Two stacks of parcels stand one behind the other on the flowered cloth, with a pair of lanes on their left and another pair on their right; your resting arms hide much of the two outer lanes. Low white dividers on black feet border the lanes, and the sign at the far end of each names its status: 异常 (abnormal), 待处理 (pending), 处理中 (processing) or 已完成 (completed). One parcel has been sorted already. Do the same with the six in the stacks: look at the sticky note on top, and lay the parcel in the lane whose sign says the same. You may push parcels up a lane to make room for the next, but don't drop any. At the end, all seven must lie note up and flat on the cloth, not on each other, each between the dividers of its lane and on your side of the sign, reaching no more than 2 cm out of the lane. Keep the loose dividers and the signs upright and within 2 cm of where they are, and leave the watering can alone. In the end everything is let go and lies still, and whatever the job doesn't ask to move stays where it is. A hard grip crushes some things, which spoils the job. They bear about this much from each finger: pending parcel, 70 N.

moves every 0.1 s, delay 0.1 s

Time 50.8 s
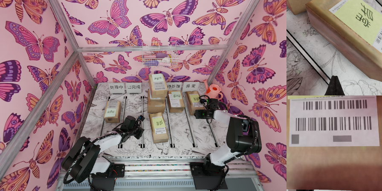C552 R603716365503588547600496501055 L492709334560571536568477430000

R500498504
R500499502
hold
hold
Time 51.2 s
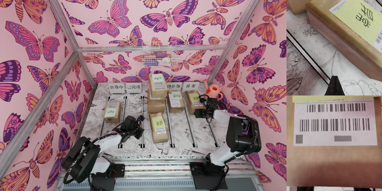C552 R603715367503587549600496502055 L492709334560571536568477430000

hold
R494498495500498501500 L500498500
R487495490501496501500 L499496500
R476492484501491503500 L498494499
R467490477501488504500 L496494499
R460489473501485506487 L495495498499499500500
R456492469500483506487 L494495498
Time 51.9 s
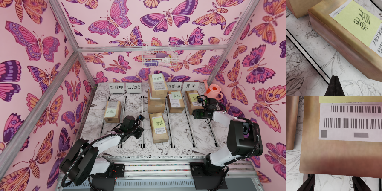C552 R597713365499585552600497508053 L492706334561570537568478430000

R459496469498483506492 L495496497
R458498467498483507471 L495497497499499501500
R458498467498482507471 L496498497498498502500
R459499467498483507484 L495498497498498502500
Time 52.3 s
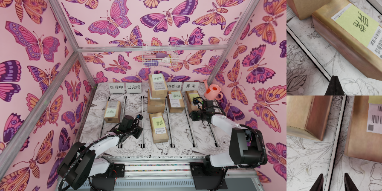C552 R585709359487584553597501523023 L490704334561569538569477431000

R458498467498482507485 L495499497498497502500
R458499467498482507485 L495499499499496502500
R461501468498483506500 L495500499499496502500
R460502467498482506500 L495502499498495502500
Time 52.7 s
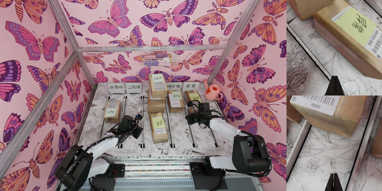C552 R573707353473582551592506539000 L490702334561569540570477432000

R459503467498481507500 L495504499498495503500
R465503470499483506500 L495505499498495503500
R467505473500483507500 L497507498498495503500
R470505477501483507500 L499508498498496503500
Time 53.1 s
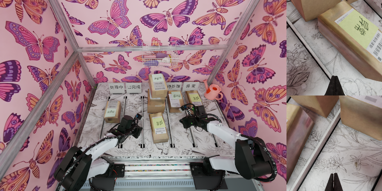C552 R562707347462580546585510552000 L489702334560569542572477435000

R471505479501483507500 L500510498498496503500
R479503484501488505500 L499509499498497503500
R483507485500488505500 L500512499499496502500
R485511485499488504500 L501514500499496502500
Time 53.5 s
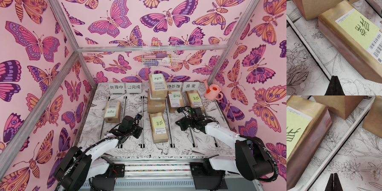C552 R554708343452577542576513564000 L490702334558569543574477437000

R486513485499487504500 L503516499499497503500
R487512485499487504500 L502515500498497503500
R489509486500488504500 L501514500499497503500
R489509486500489504500 L501513501499497502500
